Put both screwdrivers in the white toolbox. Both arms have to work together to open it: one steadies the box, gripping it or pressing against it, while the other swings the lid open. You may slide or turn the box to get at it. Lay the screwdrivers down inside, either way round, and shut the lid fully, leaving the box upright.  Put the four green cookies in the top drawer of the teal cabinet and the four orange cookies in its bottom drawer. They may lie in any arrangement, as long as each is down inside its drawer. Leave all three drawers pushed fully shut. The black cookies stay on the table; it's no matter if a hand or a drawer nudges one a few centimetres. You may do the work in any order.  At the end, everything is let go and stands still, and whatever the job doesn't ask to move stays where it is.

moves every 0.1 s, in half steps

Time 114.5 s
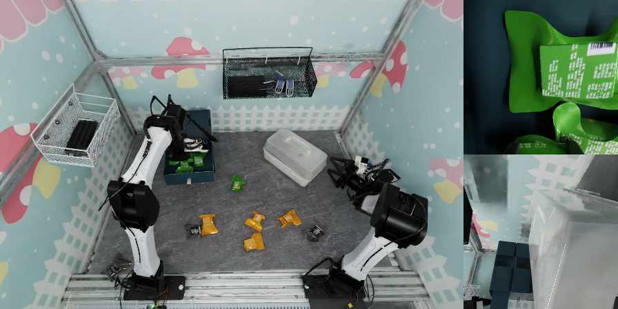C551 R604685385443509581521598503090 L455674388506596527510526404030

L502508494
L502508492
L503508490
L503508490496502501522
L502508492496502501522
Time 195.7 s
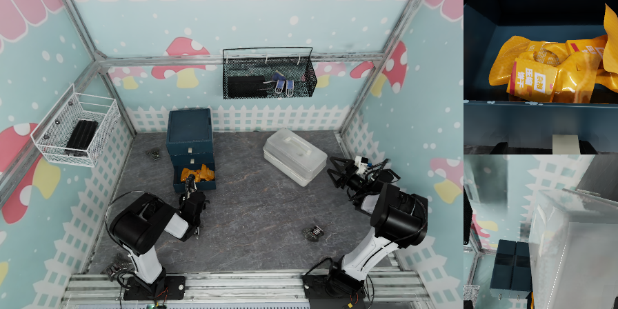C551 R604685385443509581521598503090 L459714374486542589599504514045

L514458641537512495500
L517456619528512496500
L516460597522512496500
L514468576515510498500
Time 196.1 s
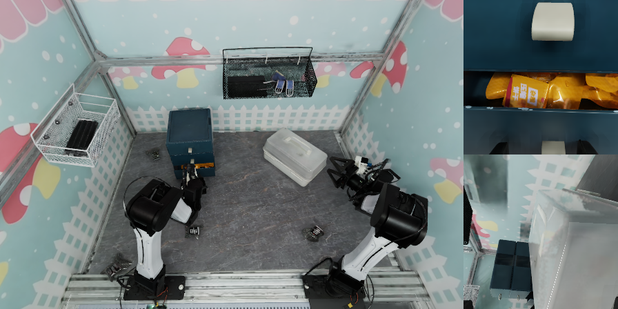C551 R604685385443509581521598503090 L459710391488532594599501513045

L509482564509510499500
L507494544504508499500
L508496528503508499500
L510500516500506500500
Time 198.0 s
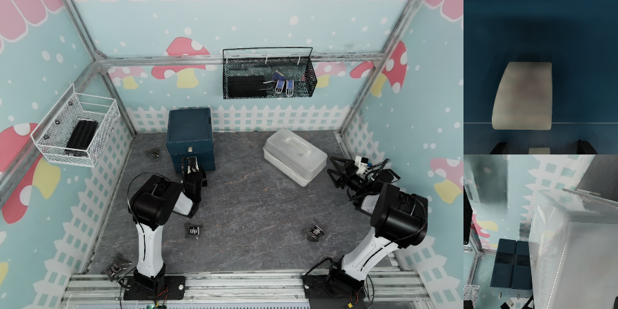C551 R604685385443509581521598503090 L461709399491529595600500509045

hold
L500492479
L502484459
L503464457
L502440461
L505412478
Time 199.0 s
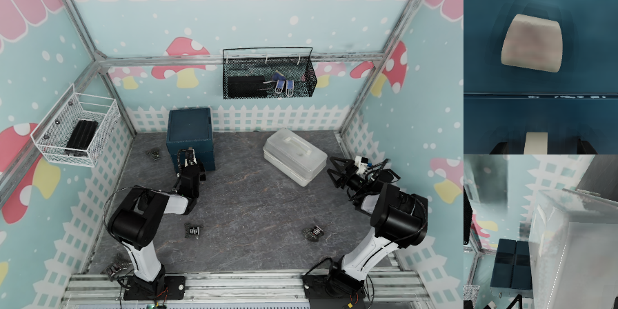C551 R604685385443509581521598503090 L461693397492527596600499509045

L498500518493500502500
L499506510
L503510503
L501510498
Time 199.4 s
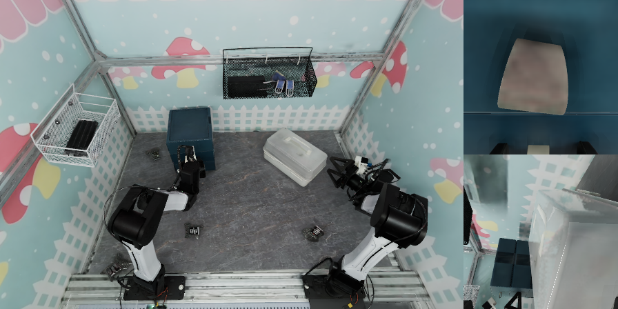C551 R604685385443509581521598503090 L460692399491529595600500509045

L501508498
L501506498
L501504498
hold
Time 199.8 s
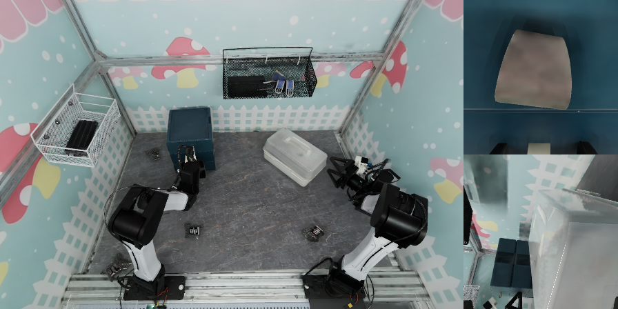C551 R604685385443509581521598503090 L460693399491529595600500509045

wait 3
L504494474
L507488452
L509482425
L510468409
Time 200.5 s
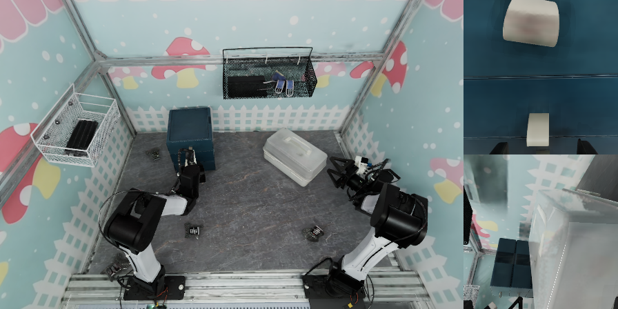C551 R604685385443509581521598503090 L461693393492531595600502507045

L507464416504496499500
L500472427504494499500
L492488451501494498500
L489500469499494497500
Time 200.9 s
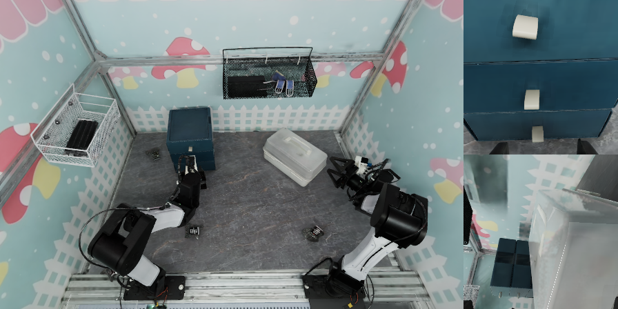C551 R604685385443509581521598503090 L463688384493529595600502507045

L489502482499494497500
L492500485501494498500
L492500485
L494498486
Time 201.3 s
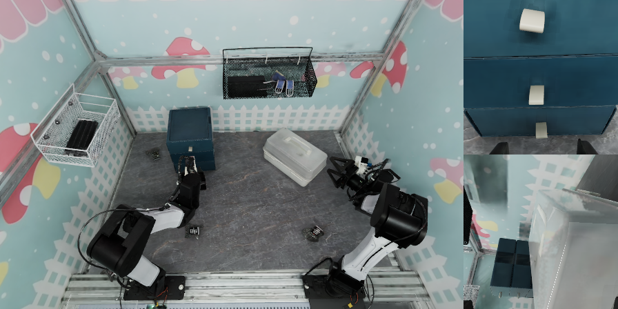C551 R604685385443509581521598503090 L462689383492530595600502508045

L495496490
L497492495
L499496497
hold
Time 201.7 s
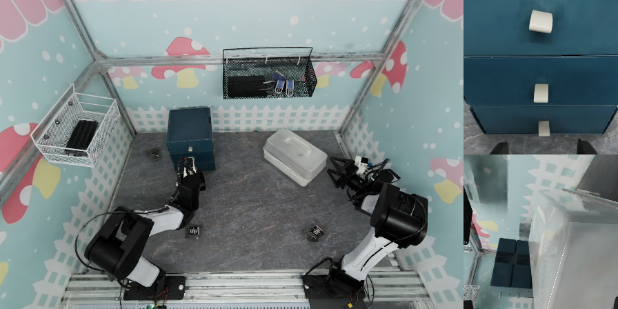C551 R604685385443509581521598503090 L462688382491529595600501510045

hold
hold
hold
hold
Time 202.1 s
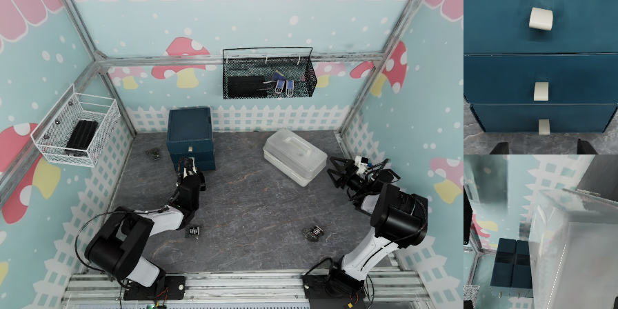C551 R604685385443509581521598503090 L462689382490529595600501510045

hold
hold
hold
hold
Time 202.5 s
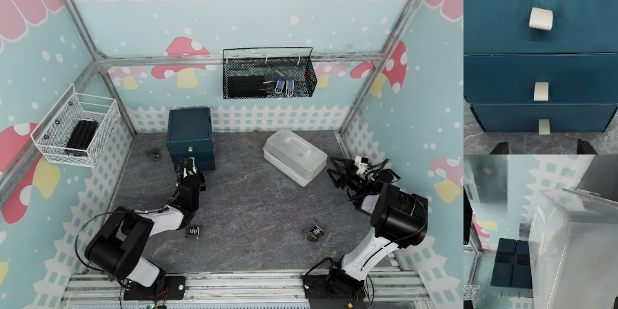C551 R604685385443509581521598503090 L462689382490529595600501510045

hold
hold
hold
hold
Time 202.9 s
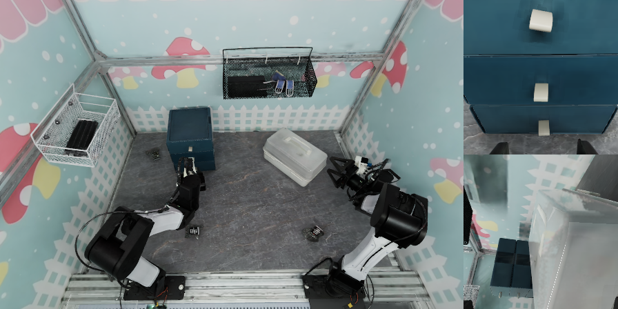C551 R604685385443509581521598503090 L462688382490529595600501510045

done
